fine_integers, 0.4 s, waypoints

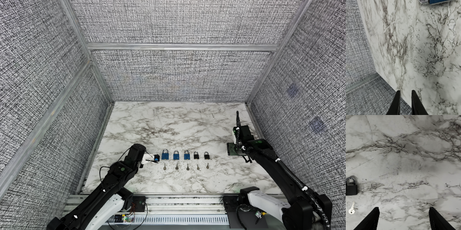R 247 -290 134, 40 -12 -91, -3 -99 12, 66. L 238 248 121, 72 2 -69, -69 3 -72, 15. Camera -119 68 887, 64 -1 -77, 0 -100 1
24716,-29007,13426,29539,-72,6251,6631,23808,24811,12131,-17120,17550,-7116,1488

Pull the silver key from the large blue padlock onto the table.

24597,-28478,13472,29863,132,6324,6656,24672,24248,13400,-17001,17221,-7709,1592
